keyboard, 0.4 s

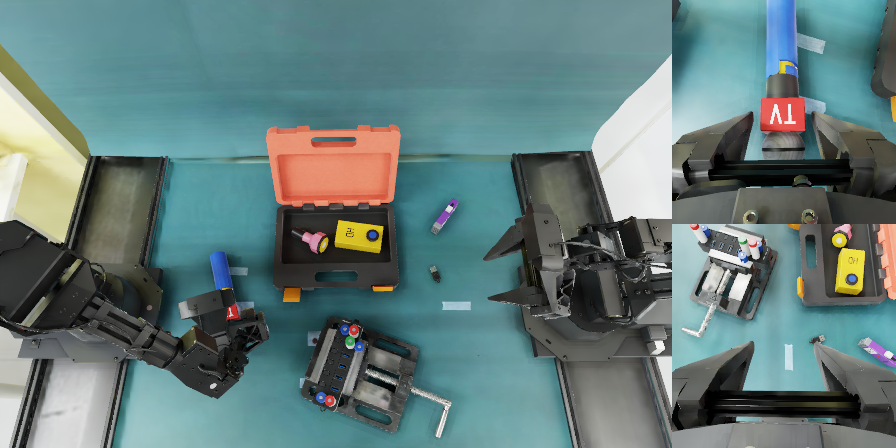R 241 650 208, -64 77 3, 3 -1 100, 59. L -230 850 192, -19 75 63, 96 0 29, 60. Camera 873, -2 91 42, 100 2 0

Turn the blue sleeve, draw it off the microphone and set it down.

L> a1 x3
